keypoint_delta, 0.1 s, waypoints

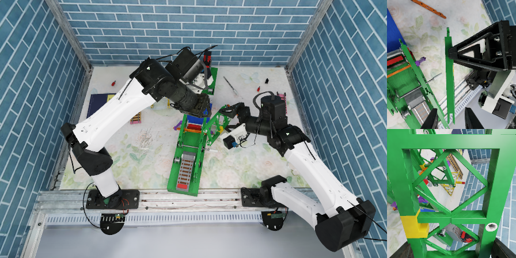R 130 647 408, -75 47 46, -31 -87 38, 78. L 49 564 380, 56 82 11, 74 -44 -52, 31. Camera 890, 2 87 49, 100 -2 0

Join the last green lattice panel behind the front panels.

R494492493488456528518525495 L502500500494503503500499498
